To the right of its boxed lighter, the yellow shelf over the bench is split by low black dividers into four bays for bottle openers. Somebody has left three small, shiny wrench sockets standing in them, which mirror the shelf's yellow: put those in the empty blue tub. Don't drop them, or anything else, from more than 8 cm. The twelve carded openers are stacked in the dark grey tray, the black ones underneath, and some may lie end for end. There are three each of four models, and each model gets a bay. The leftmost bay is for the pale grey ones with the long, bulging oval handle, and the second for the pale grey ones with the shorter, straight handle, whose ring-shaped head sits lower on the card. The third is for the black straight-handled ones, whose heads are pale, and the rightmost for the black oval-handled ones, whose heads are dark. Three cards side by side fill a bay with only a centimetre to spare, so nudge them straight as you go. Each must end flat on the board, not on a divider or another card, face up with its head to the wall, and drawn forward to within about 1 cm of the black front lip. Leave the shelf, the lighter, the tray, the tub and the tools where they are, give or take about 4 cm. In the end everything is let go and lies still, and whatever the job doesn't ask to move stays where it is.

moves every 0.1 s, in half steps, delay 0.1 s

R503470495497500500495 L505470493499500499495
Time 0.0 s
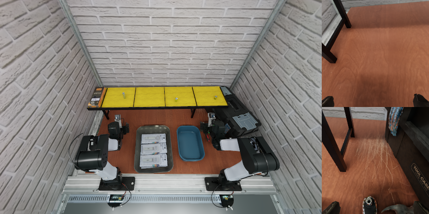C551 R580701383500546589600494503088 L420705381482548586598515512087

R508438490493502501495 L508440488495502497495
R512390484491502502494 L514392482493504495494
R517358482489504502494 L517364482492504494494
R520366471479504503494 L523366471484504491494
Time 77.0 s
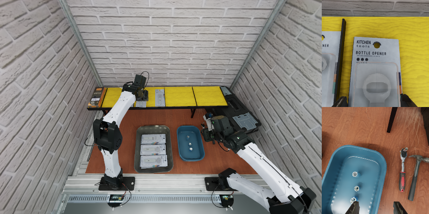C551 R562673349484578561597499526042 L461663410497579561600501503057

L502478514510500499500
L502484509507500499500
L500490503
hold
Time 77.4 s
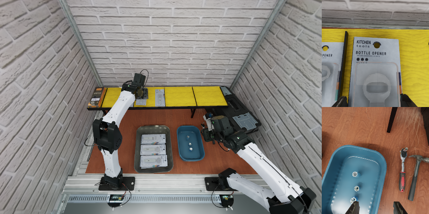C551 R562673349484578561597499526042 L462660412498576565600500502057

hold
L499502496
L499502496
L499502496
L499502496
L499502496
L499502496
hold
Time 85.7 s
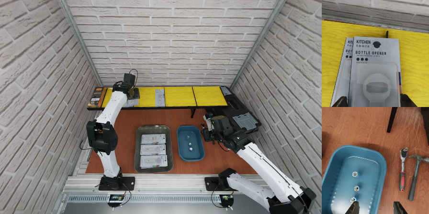C551 R562673349484578561597499526042 L447662411492577563599499514057

L590496510504524480500
L581496513504522480500
L559500512504518483500
L535500509502512487500
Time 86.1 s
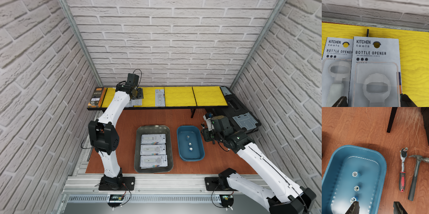C551 R562673349484578561597499526042 L454661411498577564600495508057

L521500505502508490500
L514500504500506494500
L507500502
hold
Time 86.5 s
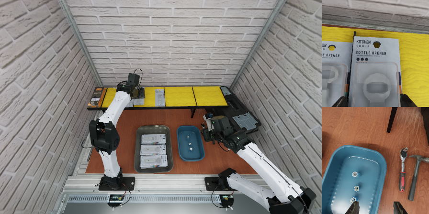C551 R562673349484578561597499526042 L458661412505576565599490504057

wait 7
L499508499
L500516500499502499500
L501524499
L500530497
L499534496
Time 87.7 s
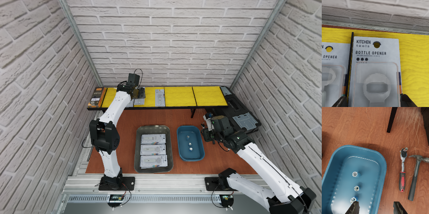C551 R562673349484578561597499526042 L458663413505576564599490504057

L499524496
L499512499
L497506497
L496504496
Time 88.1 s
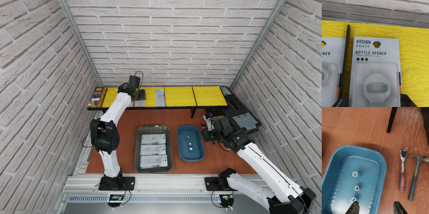C551 R562673349484578561597499526042 L459666413506577564599489503057

L495504494
L490504492
L485504492
L482500489
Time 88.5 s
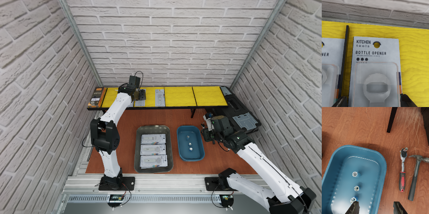C551 R562673349484578561597499526042 L459666413507576564599489502057

L482500489
L482498489
L482498489
L482498489
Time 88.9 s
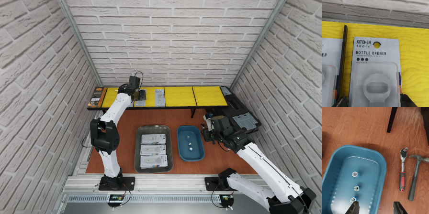C551 R562673349484578561597499526042 L459666413508576565599488502057

L482498489
L482498489
L482500489
L484500491
L486502494
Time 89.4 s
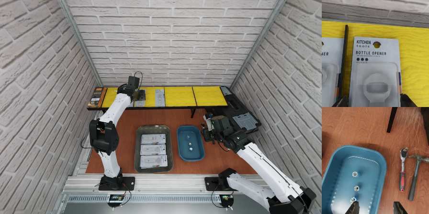C551 R562673349484578561597499526042 L459665412509576565599488501057

L489504497
L489506497
L489506497
L489506497
L489506497
L489506497
L489506497
L489506497
L490506498
L490506498
L490506498
L490506498
L492506497
L492504497
L490504498
L492504500
L492504500
L492504500
L492502500
L492504500
L492504500
L492504500
L492504500
L490504498
L489506497501496504500
L489506497501496504500
L489506497500496506500
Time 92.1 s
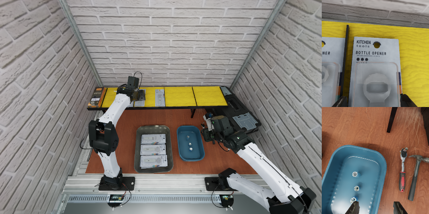C551 R562673349484578561597499526042 L459665412509575566599488501057

L490508498498496504500
L492508500498496504500
L492508500498496504500
L492508500498496504500
L492508500498496504500
L492508500498496504500
L492508500498496504500
L492508500498496504500
L492508500498496504500
L492508500498496504500
L492508500498496504500
L492494500498496504500
L492480500498496504500
L499476501498496504500
L507474505
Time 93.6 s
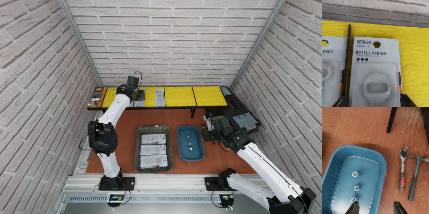C551 R562673349484578561597499526042 L457664411506576565599490503057

L525480510
L556482517506512489500
L567484523508516485500
L571484525509516484500
